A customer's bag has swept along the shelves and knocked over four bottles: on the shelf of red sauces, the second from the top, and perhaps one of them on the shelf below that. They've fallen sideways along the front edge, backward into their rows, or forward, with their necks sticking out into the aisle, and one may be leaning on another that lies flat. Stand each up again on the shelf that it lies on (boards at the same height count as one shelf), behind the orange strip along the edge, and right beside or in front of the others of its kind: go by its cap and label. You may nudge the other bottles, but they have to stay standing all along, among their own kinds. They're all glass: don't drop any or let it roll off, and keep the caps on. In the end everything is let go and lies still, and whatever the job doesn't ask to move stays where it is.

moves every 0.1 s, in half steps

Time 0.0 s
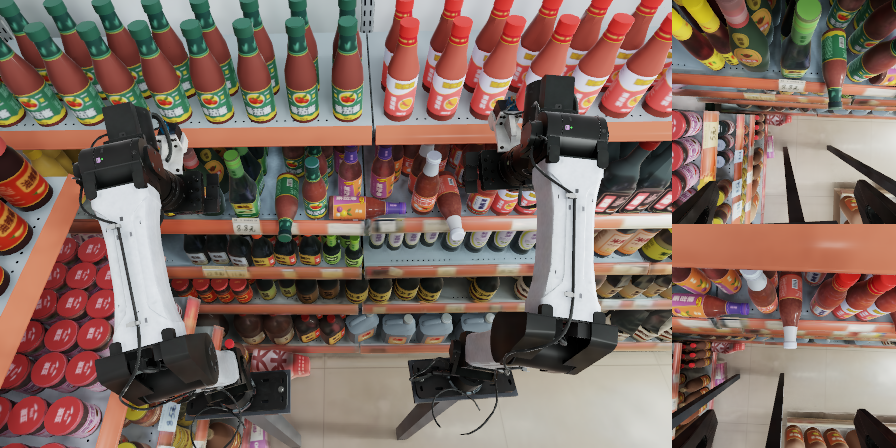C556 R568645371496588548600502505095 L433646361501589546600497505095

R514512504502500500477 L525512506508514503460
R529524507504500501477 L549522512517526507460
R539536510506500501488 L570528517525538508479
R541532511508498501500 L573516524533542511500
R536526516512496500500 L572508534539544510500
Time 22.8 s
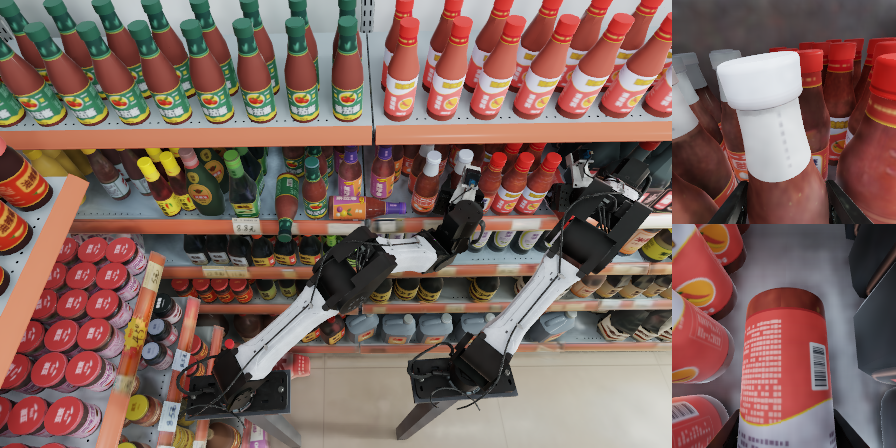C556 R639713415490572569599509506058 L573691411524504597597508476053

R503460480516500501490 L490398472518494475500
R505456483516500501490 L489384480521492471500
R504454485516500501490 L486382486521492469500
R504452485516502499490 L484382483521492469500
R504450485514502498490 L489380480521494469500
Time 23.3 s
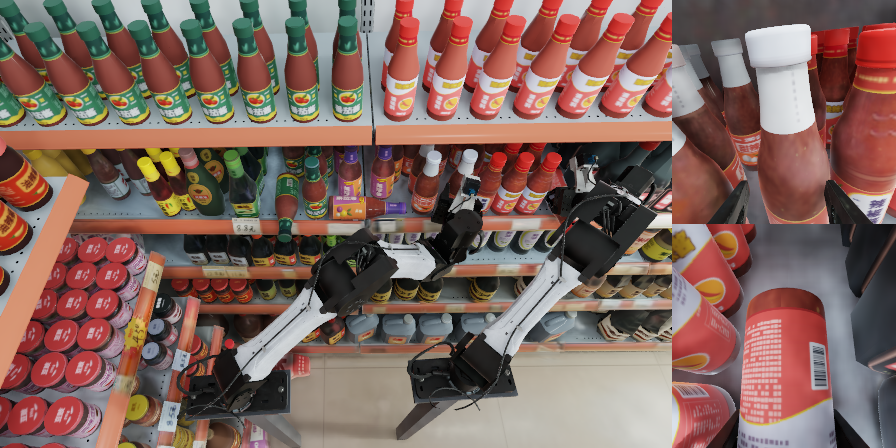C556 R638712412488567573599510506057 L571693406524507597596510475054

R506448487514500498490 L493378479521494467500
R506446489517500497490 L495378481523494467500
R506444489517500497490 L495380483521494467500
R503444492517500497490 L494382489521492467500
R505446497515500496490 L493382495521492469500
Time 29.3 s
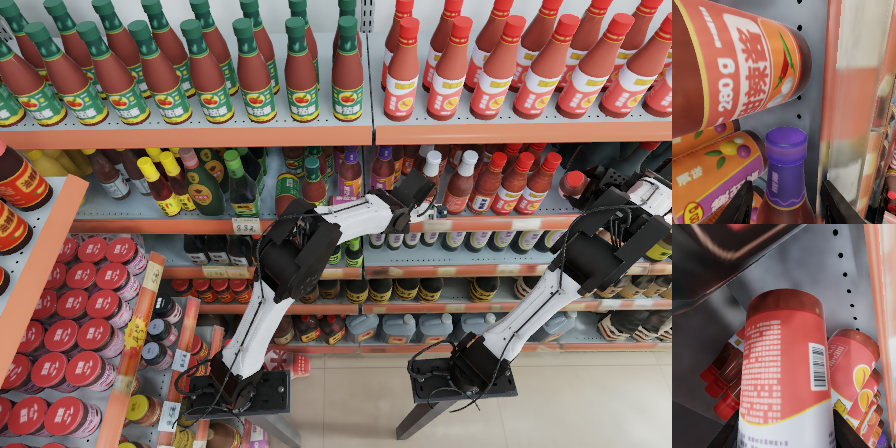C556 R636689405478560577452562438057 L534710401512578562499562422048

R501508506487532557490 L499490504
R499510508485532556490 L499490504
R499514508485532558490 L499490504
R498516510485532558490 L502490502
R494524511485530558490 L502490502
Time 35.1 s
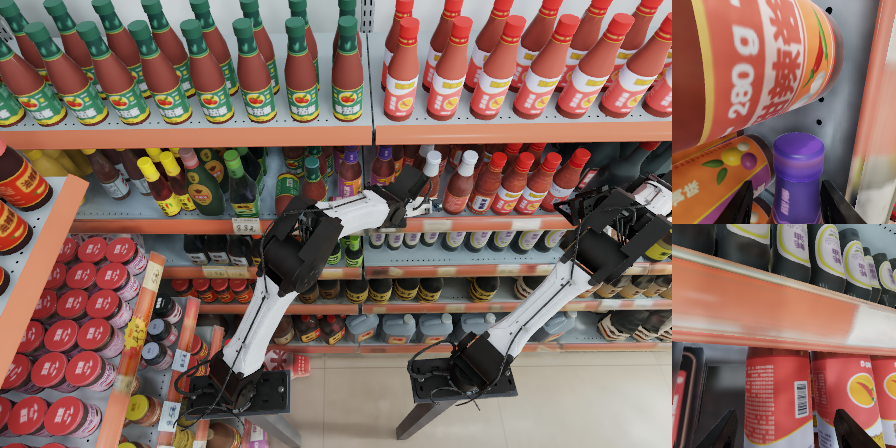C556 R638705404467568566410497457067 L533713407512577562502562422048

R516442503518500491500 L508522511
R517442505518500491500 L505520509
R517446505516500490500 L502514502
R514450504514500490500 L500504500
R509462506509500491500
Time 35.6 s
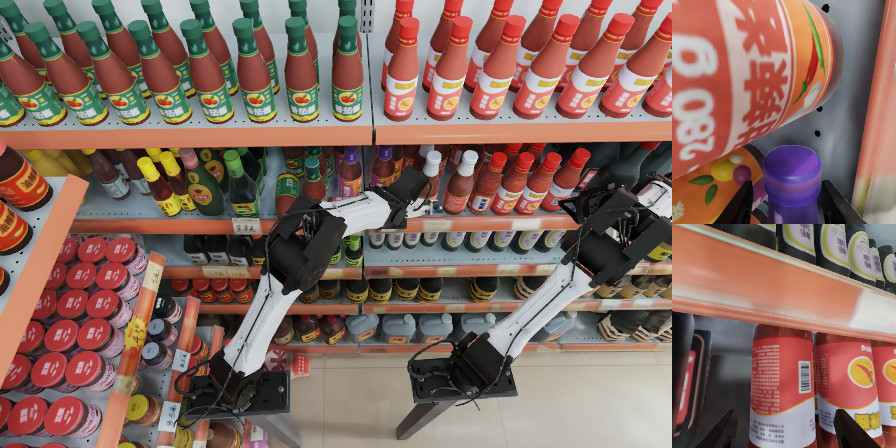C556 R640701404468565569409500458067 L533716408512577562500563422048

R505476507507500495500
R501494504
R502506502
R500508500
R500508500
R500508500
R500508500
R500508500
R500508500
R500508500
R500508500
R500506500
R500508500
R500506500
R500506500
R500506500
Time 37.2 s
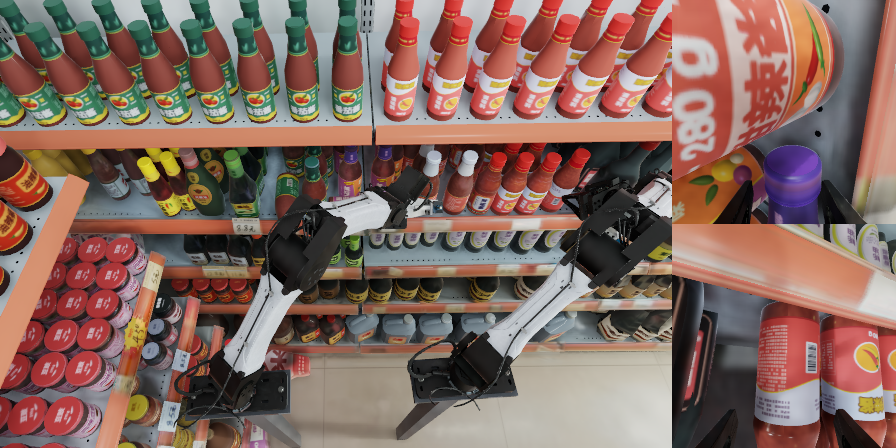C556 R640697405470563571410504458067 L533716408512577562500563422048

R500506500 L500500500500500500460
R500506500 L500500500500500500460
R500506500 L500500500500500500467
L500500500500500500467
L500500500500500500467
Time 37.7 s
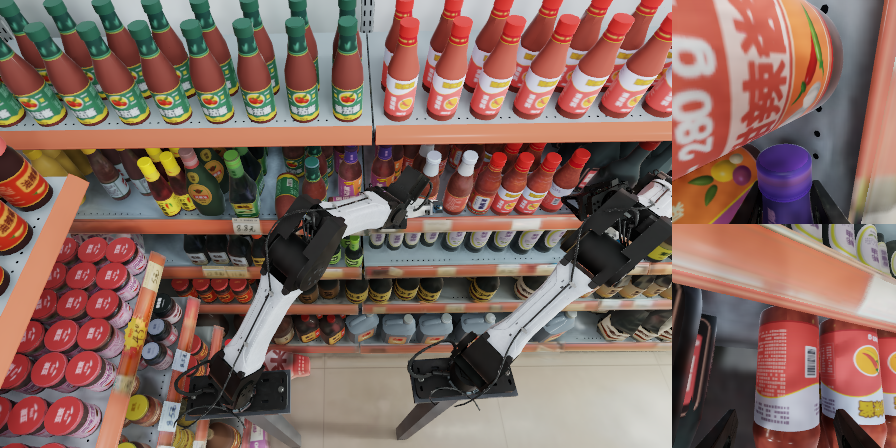C556 R640698405469563571409503458067 L533716408512577562500563422034

L503484494506500489490
L507470491510500477490
L510454489516498466490
L512438490516498460490
L515426496520496452490
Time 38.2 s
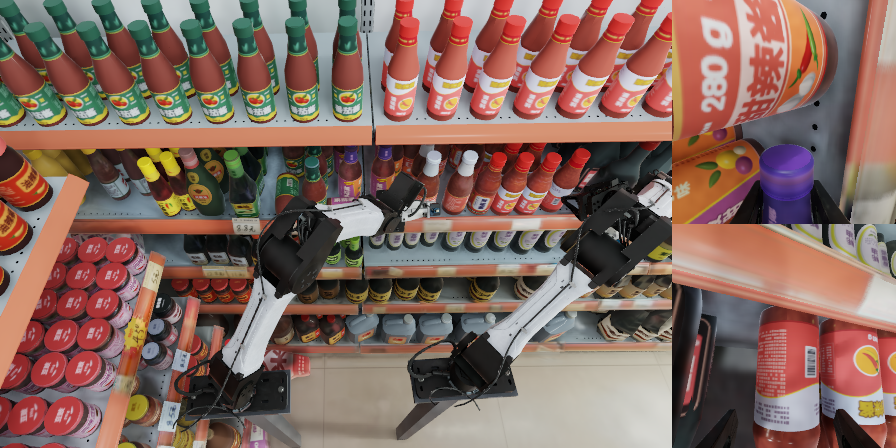C556 R640698405469563571409503458067 L533714406519572567505567426034

L518416503520494449490
L517410505521492445490
L515408506521492443490
L515424504515494454490
L515438504510496463490
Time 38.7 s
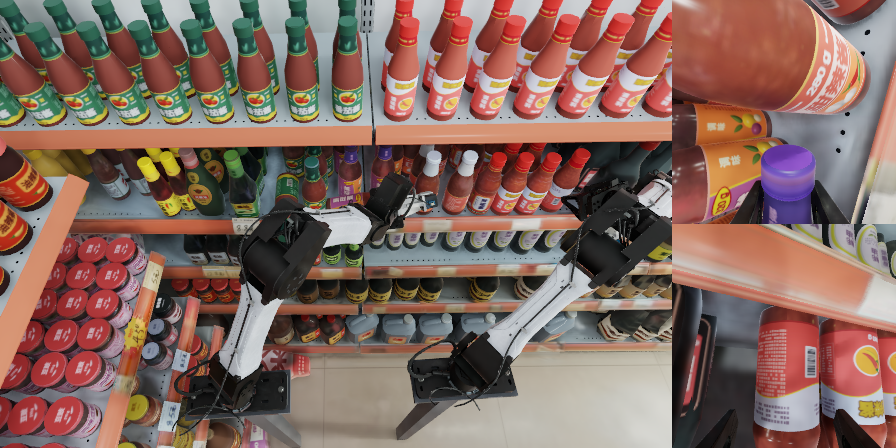C556 R640698405469563571409503458067 L533706407530561574520571433034

L516452503506498473490
L514458500505500479490
L512462500505500481490
L512462498505500483490
L510466500503500484490
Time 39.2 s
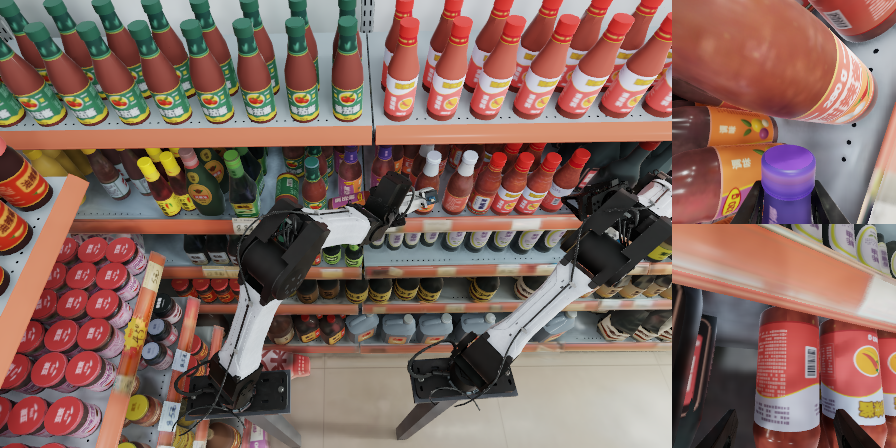C556 R640698405469564571409503458067 L535703407534557575527570434034

L508472499504500488490
L502482500
L498488502
L497492504
L497494504
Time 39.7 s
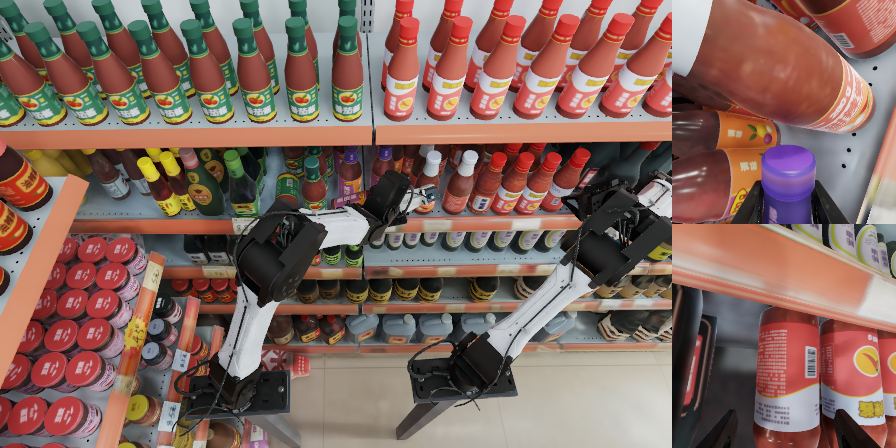C556 R640698405469564571409503458067 L535701407536555575530569434034

L497494504
L500494502
L500494502
L500494502
L500494502
L500496502
L500494502
L500494502
L500494502
L497496504
L497496504
L500496502
L500496502
L502480500506498489490
L502464498512494478490
L500448500518492464490
L497438504521488455490
L496436510523486447490
L496434510523484445490
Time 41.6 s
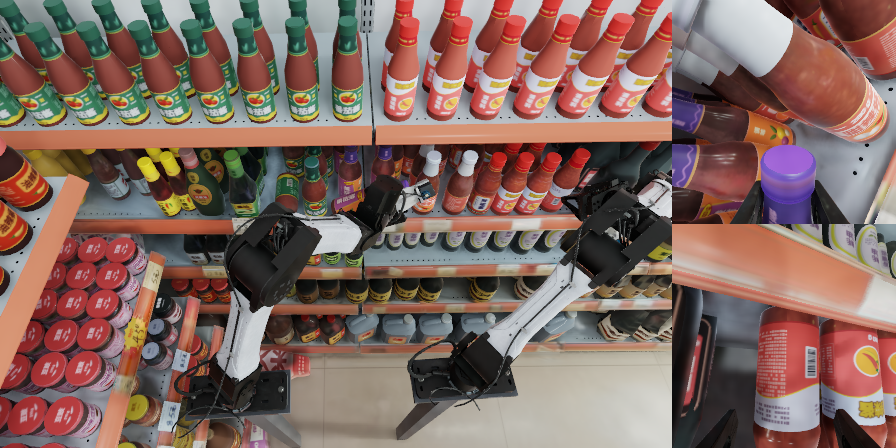C556 R640698405469564571409503458067 L534695406540544581542570442034

L494436511523484443490
L490438511522484441490
L488440510522482441490
L484440510520482440490
L482446509520482440490
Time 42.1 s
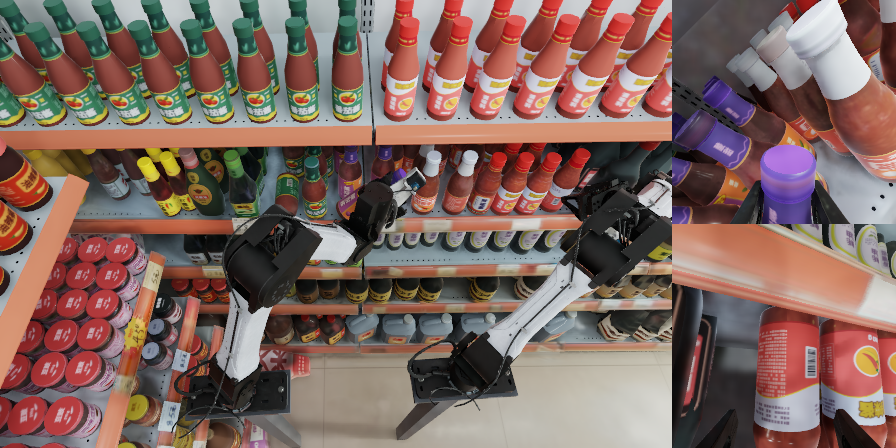C556 R640698405469564571409503458067 L531686407539521590568559457034

L480450509520480440490
L474456508520480440490
L468468507518480440490
L461484504515480442490
L457500503513480443490
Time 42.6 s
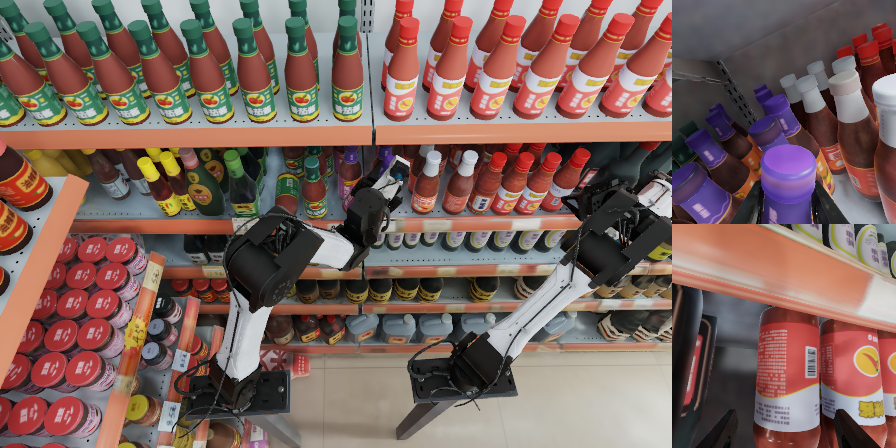C556 R640698405469564571409503458067 L526676409530502595587541472034

L451512502509480445490
L447516502508480447490
L459514502507486457490
L463516504506488460490
L467518505506490464490
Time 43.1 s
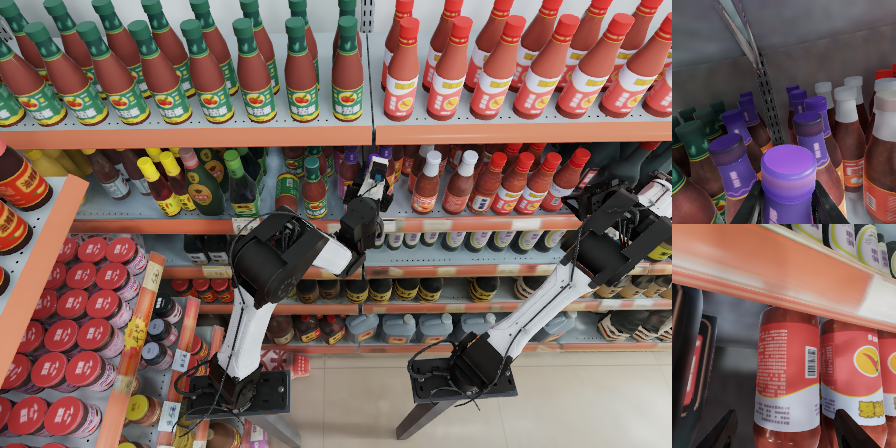C556 R640698405469564571409503458067 L517675409514491599598518487034

L469524503505492466490
L473530502502494472490
L480532501501498478490
L486534502501500482490
L489538502501502484490
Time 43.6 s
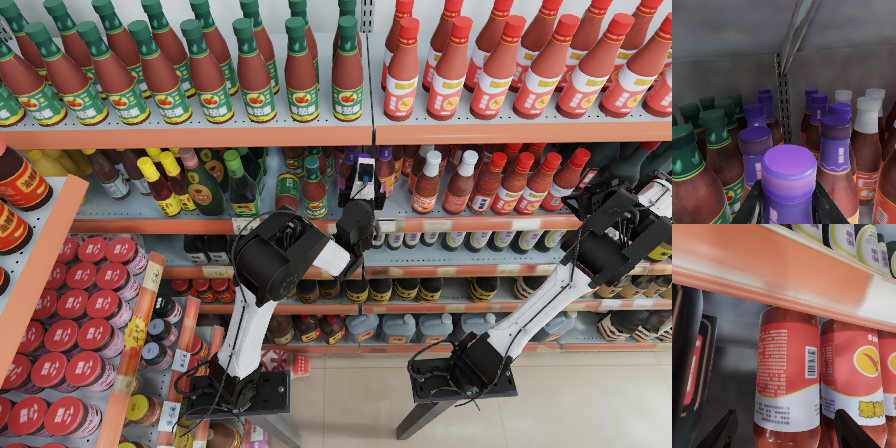C556 R640698405469564571409503458067 L512675409506488599600507495034

L491542503498502486490
L491544503498502486490
L493540503498502488490
L497536504500504490490
L500532502499504492490
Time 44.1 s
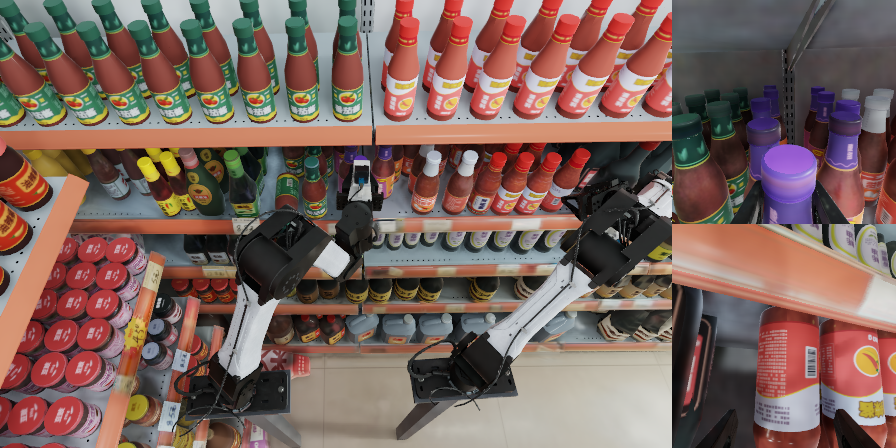C556 R640698405469564571409503458067 L511677409504489599600503497034

L502532502499506492490
L502532502499506494490
L504532503499506494490
L504528501499506496490
L506526501496506499490
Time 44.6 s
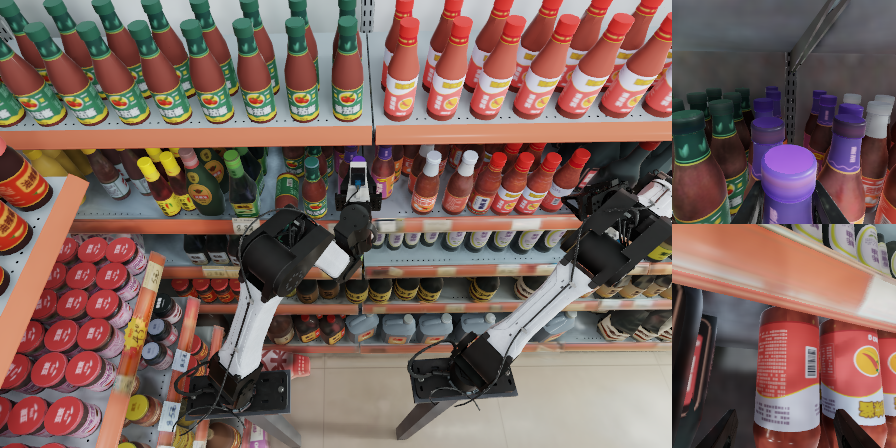C556 R640698405469564571409503458067 L510677409503486599600498497034

L508526501493506503490
L506526501493504505490
L506526501493504505490
L504526501493502507490
L502526500491500507490
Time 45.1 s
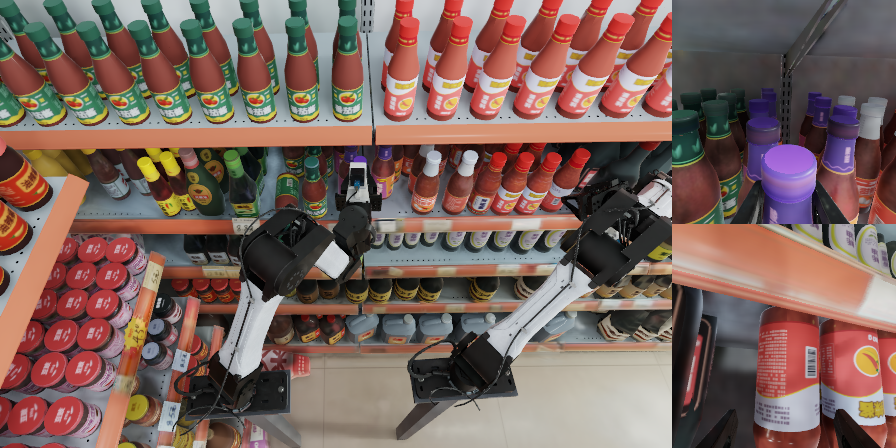C556 R640698405469564571409503458067 L511677409505485599600497494034

L500526500491500507490
L500526500491500507490
L500524500491500507490
L500524500491498507490
L500524502491498507490
L500522500493498505490
L500520500493498505490
R500498500500500500506 L500506500498500502518
R500498500500500500506 L500492500500500500518
L500492500500500500517
L502462500509500493500
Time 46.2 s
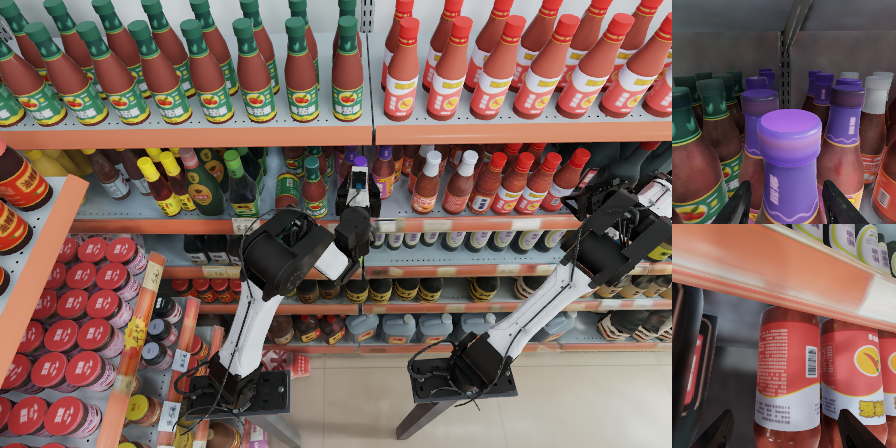C556 R641698405469563571409504458073 L511684409506493600600502494051

R497500495498498498500 L499444469516500490500
R493500493 L497438441516500488500
R493500491 L494428438520498487500
R470502471502490488500 L487394451523496481500
R449504451501484478500 L477372468524494477500
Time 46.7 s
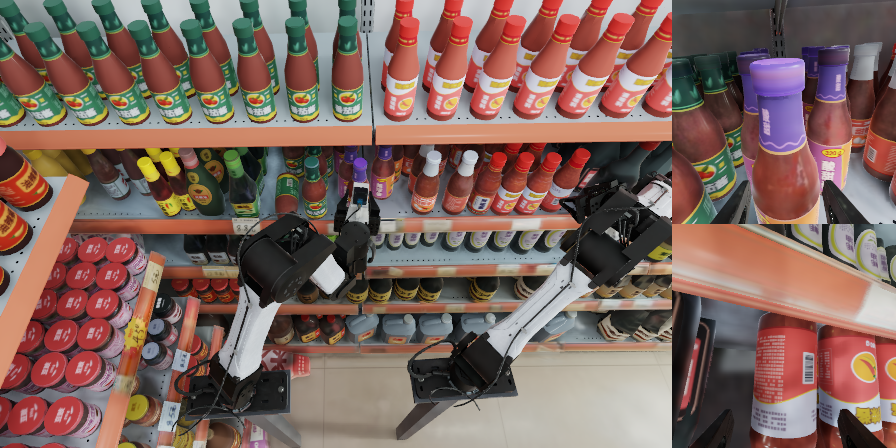C556 R638701403469565570410504456073 L510689400509501600599506491051

R445498449504482474500 L473372478524494477500
R445478461510478463500 L473382478520496479500
R441472474513474456500 L471398477515496484500
R447480479510476461500 L475412478512496486500
R437486488510474463500 L475406478512498486500
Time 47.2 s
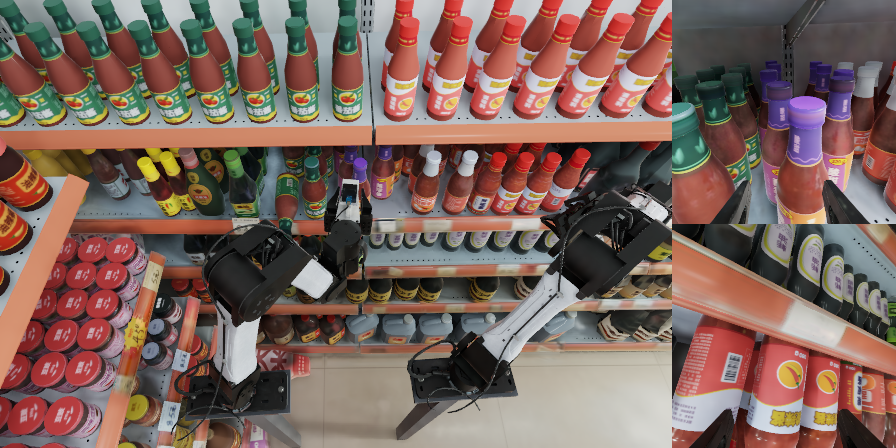C556 R626701394470568567418517446073 L505680395508502600600504492051

R432490493510472461500 L475406478512498486500
R437494490507476467500 L477412480512498486500
R434488494508474465500 L477408480512498486500
R434488496510472461500 L475412480510498487500
R440492495510474465500 L477416482512498488500
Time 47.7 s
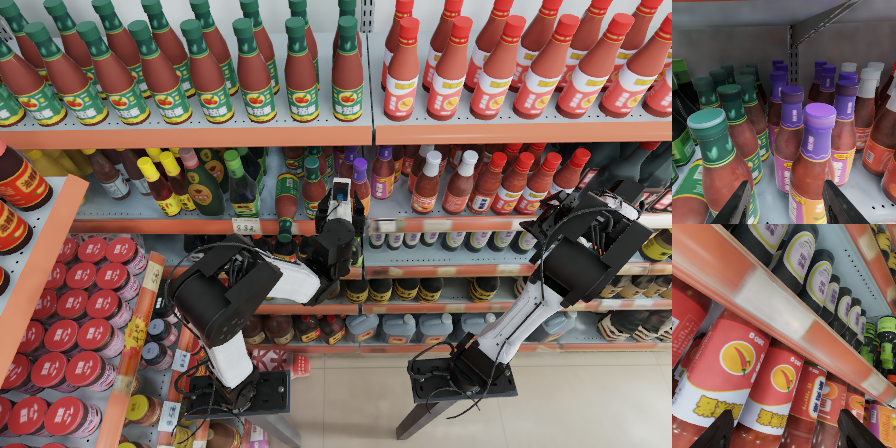C556 R611702392471572564432532434073 L501676390508506599600503492051

R434492496508474465500 L475412482512498488500
R434492498510472463500 L473416479510498487500
R438494496507476467500 L475420482510498489500
R434492496510474465500 L473414481510498487500
R434492498510474463500 L473418481510500489500
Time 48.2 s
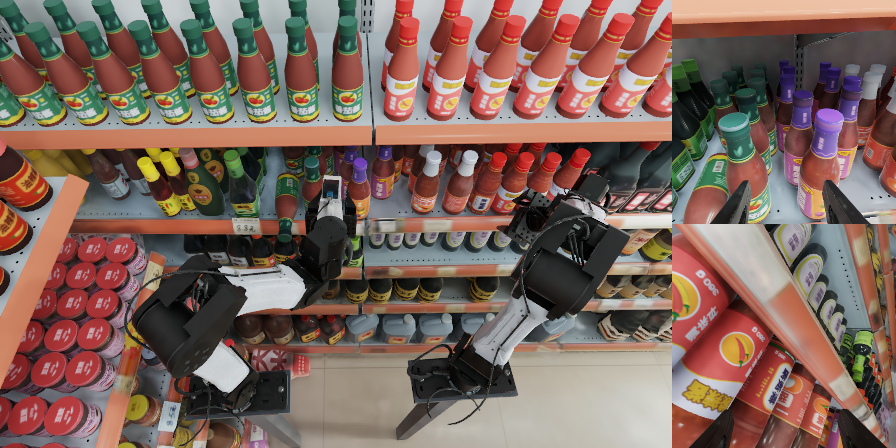C556 R596702391473575561450544425073 L496671386508511599600503492051

R442494497509478467500 L474424484510500489500
R439492498509476467500 L475420482510500489500
R438494498510476465500 L475422480510500489500
R444498497507478469500 L478422482510500489500
R438496498509476467500 L475420482510498489500
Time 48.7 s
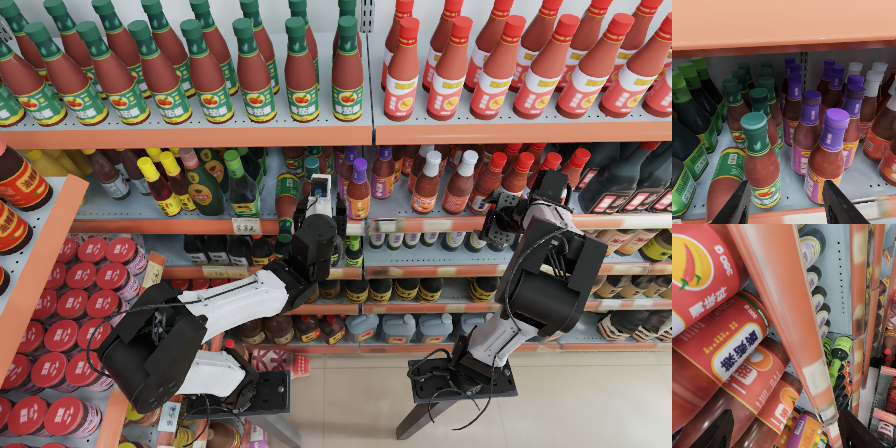C556 R581702390475577558472552419073 L492667382508516598600503491051

R438496498510476465500 L473422479510498489500
R444498497509480467500 L476420484512500490500
R439494498509478467500 L476412484512500488500
R441494501512478465500 L475410482510500487500
R447496500511482469500 L480410485512500488500
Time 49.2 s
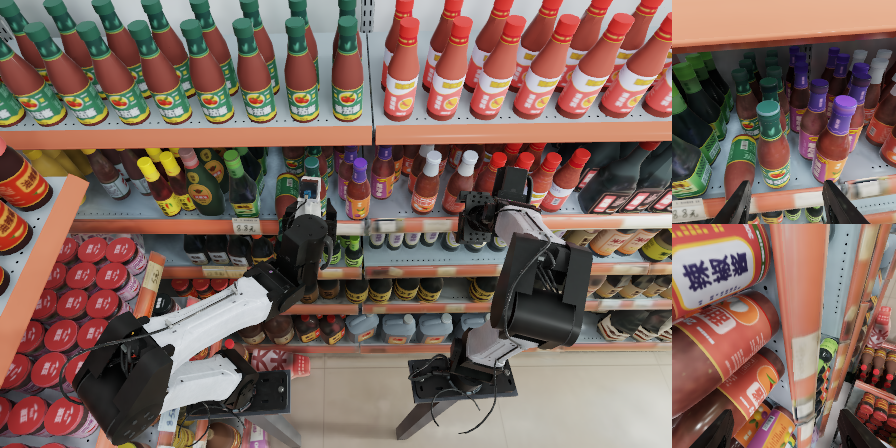C556 R567702390478579557492556418073 L487666377508523597599504491051

R442496497511480467500 L480400485514500486500
R441496499512480465500 L478398484514500486500
R449496500511482467500 L480400487514500486500
R447494500511480467500 L478396484514500486500
R445496499512480465500 L476398484514500486500
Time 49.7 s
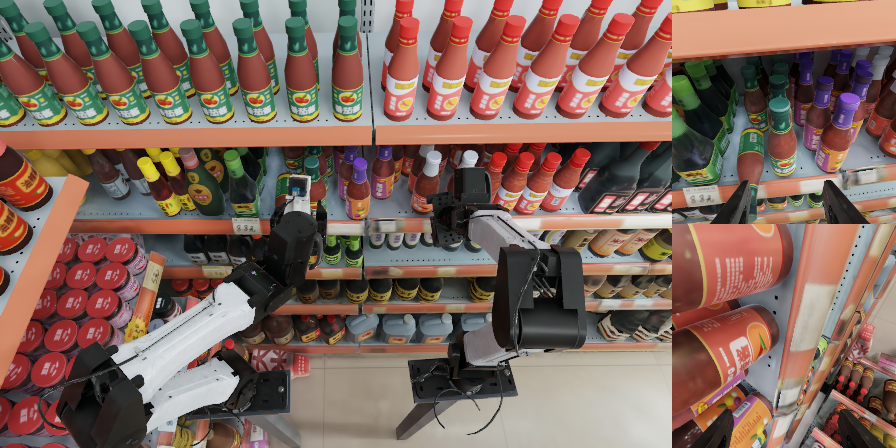C556 R551703389482581555518558420073 L482661373508528596599504490051

R451494500511484469500 L480402485516500486500
R445494501511482469500 L478400482516500486500
R445494503513482468500 L477398482514500486500
R455492505513484470500 L478398484516500486500
R446492510513482468500 L477396482516500486500
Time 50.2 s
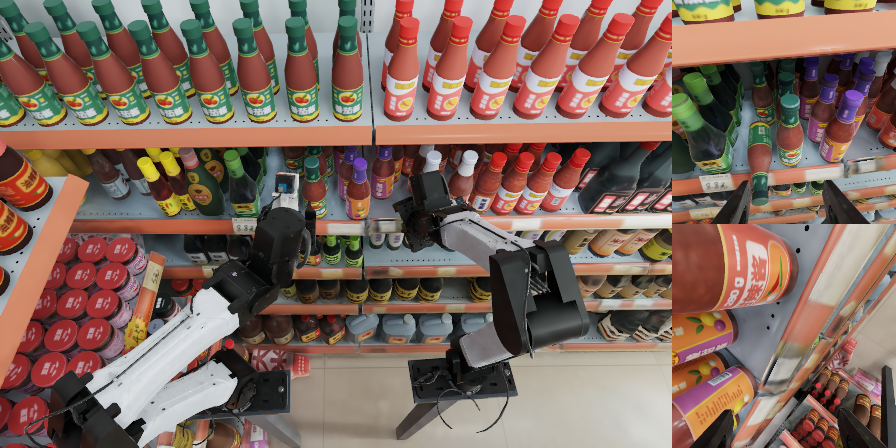C556 R536704387486583555540555427073 L478657369508533594599504490051

R443490513514482466500 L477400480514500488500
R449490514513484470500 L478404482516500488500
R444492509511482469500 L477400482516500486500
R446494508511480467500 L473402479516500488500
R454494507509484469500 L477402482516500486500
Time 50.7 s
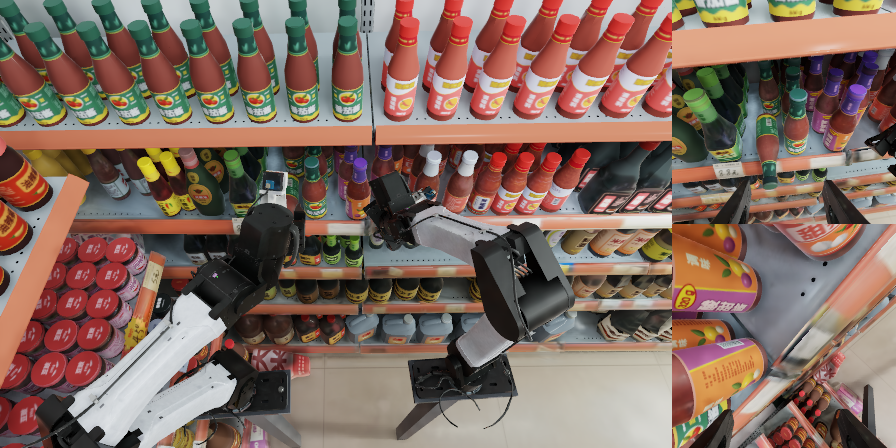C556 R523704388490582557557551436073 L474654365508538592599504490051

R447496504509480467500 L477400480516500486500
R445496503510480465500 L475402478516502488500
R451496502509482469500 L477404480518502489500
R447496502507480467500 L475402478518502489500
R447496504508480465500 L475402476516502488500
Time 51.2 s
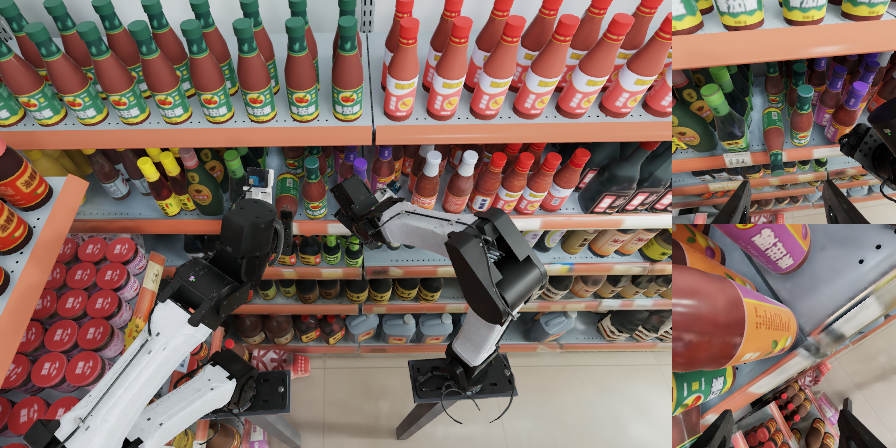C556 R508704388494581558575542449073 L469648360508544590599503490051

R453496505507482467500 L479406480518502489500
R447500500507480467500 L477406478518502491500
R449500500508478463500 L475408476518502491500
R455498501507482467500 L479406478520502491500
R449498502508478465500 L477402476520504491500
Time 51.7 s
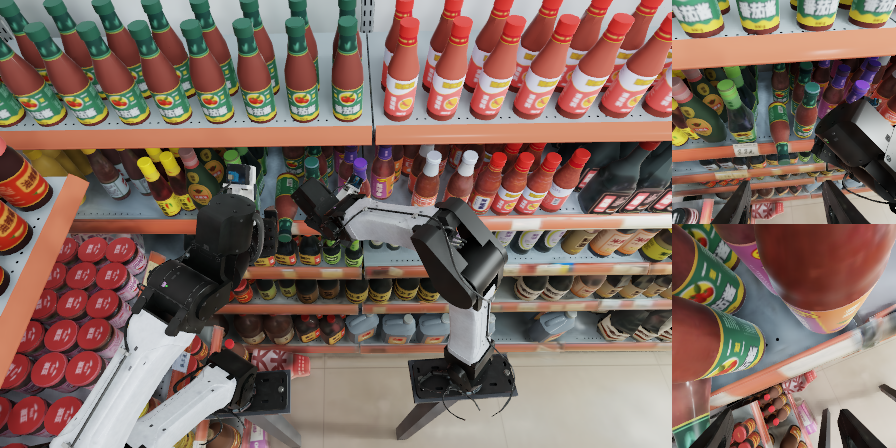C556 R493704388498580560588530463073 L464643355508547588600501491051

R447498504508478463500 L477408476517504493500
R455498505507480467500 L479410480519504493500
R451500504506478464500 L479410476519506495500
R450500506504476460500 L480410475517508497500
R467500507505482468500 L485414481521506497500
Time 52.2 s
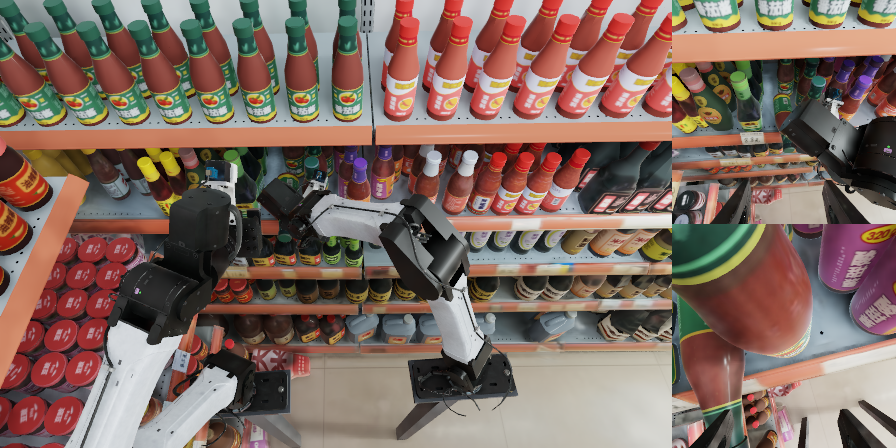C556 R480703389500579562595518476073 L459639351508552585600498492051

R465502507503480466500 L487414482520508499500
R466504509502480464500 L487420482518508501500
R448500522500476462500 L479414478518508501500
R450504520498474463500 L481410479522508501500
R465508515496476463500 L487418480522510501500
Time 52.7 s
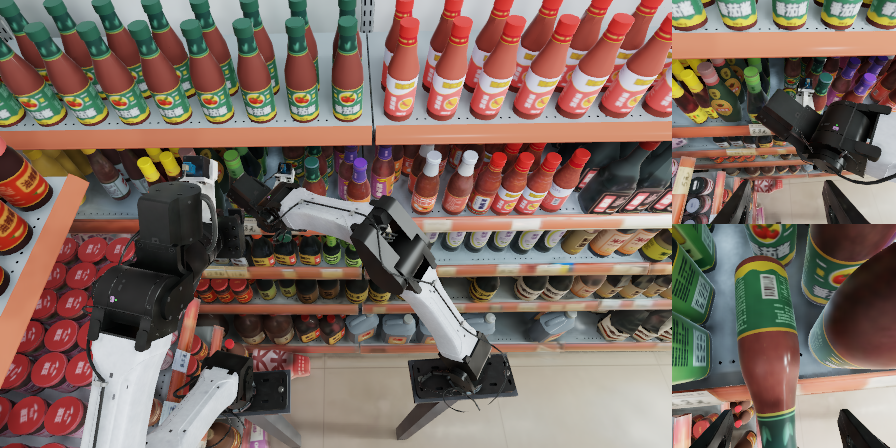C556 R465703394502579562600503492073 L453634346506556583600497494051

R485514516497482467500 L496424485522512503500
R497518516498486471500 L499428492524512504500
R504520515498490475500 L503430496526512504500
R505516517499492480500 L500432498528510504500
R505512517501494482500 L502428500530510505500
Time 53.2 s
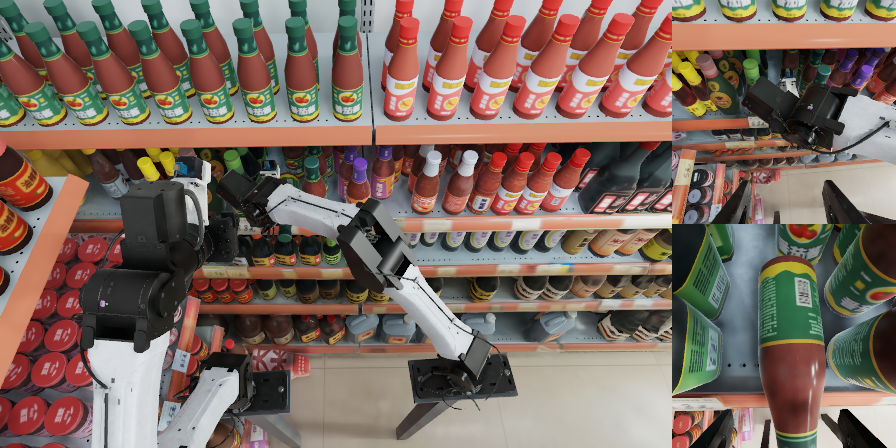C556 R461705396505580560600494501073 L452633344509559580600495493051

R506512515501494484500 L500426502530508505500
R505512517502496486500 L499424504531508507500
R507514519502496486500 L499426504531506507500
R509512520502498488500 L499428504531506507500
R514510516502500488500 L499428504531506507500
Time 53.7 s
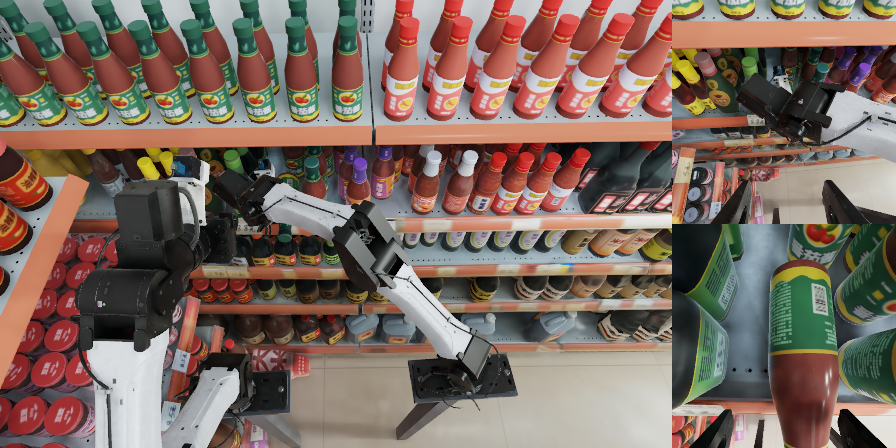C556 R459706398505580560599490505073 L452632343510560579600495492051

R516508513502500490500 L499428506533506507500
R517506509502500490500 L501428506533506507500
R515506508501502492500 L501428508533506507500
R515506508501502492500 L501432508532504505500
R513506508503502494500 L501444508528502504500
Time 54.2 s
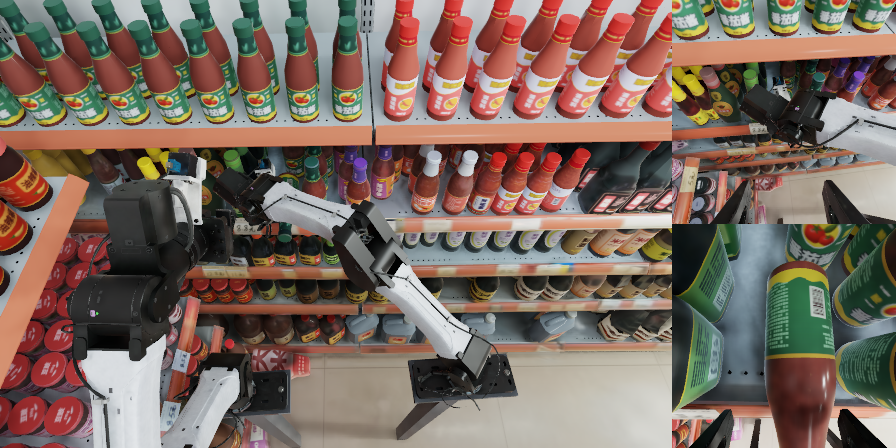C556 R460706399507580560599488505073 L452627343511555583599497489051

R509504506 L498462510520500503500
R506502503 L498476510512500502500
R502504500 L498488510506500501500
R502504498 L499494506
R500504498
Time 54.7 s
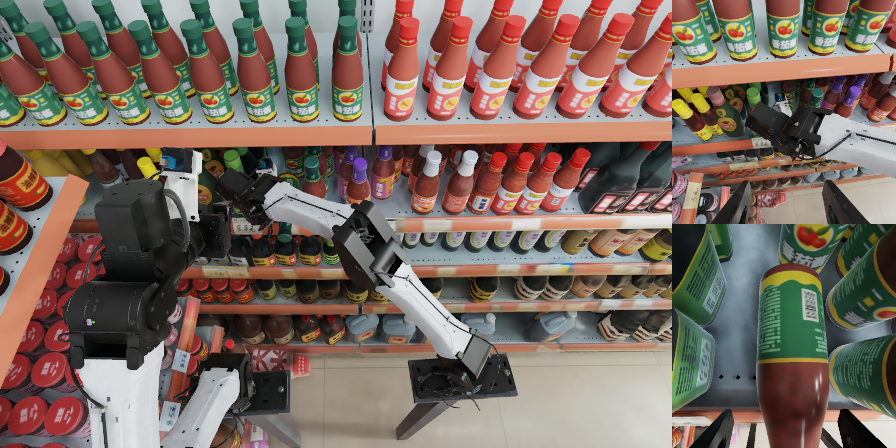C556 R461707400509579561599486504073 L452623344511548587599499488051

hold
R496494501 L500504500
R496494501 L500504500
R496494499 L500504500
R498494500 L500504500
